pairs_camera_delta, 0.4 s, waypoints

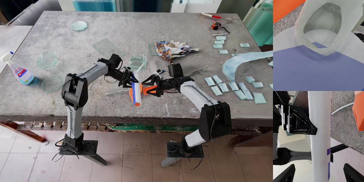R 55 -19 828, -92 14 36, 37 60 71, 82. L -8 -42 882, 88 46 13, 42 -62 -66, 43. Camera 894, 0 -54 -84

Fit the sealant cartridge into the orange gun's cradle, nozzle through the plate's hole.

R: position x=-53 y=+2 z=+30 rotation rx=+0.2 ry=+1.5 rz=+0.2 grip=-1 | L: position x=+0 y=+0 z=-2 rotation rx=-1.0 ry=+0.4 rz=+0.0 grip=-15
